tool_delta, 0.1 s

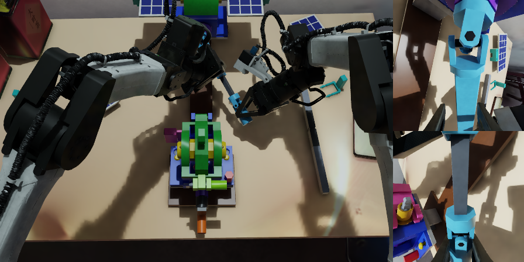R 99 786 403, -72 67 -18, 52 69 50, 24. L 37 757 499, 52 72 46, 72 -66 22, 39. Camera 856, -1 91 41, 100 1 0

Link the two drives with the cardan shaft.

R500500500500500500476 L503501473499503501501
